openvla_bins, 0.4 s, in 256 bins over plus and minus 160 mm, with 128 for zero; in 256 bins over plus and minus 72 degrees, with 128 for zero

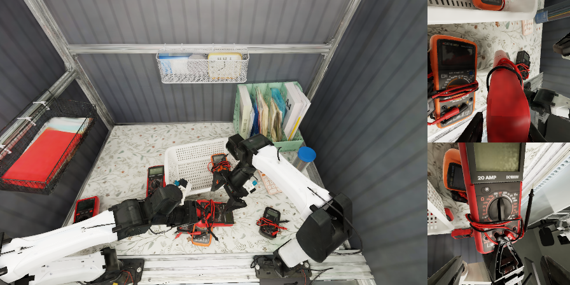R 21 194 603, -55 77 32, 40 58 -71, 87. L -47 252 618, 69 27 67, 71 -43 -56, 37. Camera 798, 0 -63 -77

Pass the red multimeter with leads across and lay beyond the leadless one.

191 120 162 157 127 87 255 61 102 107 127 133 94 0
